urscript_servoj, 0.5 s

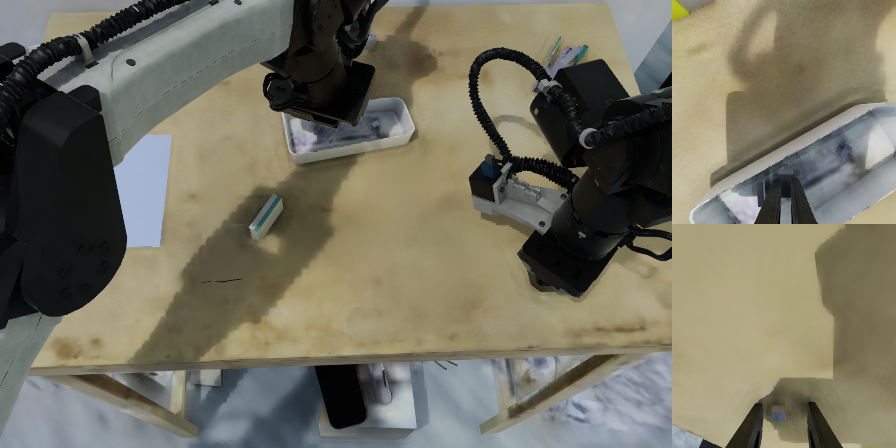R joints 18 102 60 -49 0 -31, 280 -223 13, -1 -1 -100, 75 -66 0, 31. L joints -33 145 129 -57 0 -11, 471 6 27, 25 -17 -95, -37 -93 6, 8. Camera 57 5 555, 45 0 -89, 0 -100 1
servoj([0.3057, 1.7791, 1.0432, -0.8495, 0.0064, -0.5438]) # right
rq_move(171) # right
servoj([-0.5755, 2.5335, 2.2502, -0.9887, 0.0045, -0.2001]) # left
rq_move(234) # left

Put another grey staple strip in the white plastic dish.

rq_move(168) # right
servoj([-0.5755, 2.5335, 2.2502, -0.9967, 0.0045, -0.2001]) # left
rq_move(247) # left
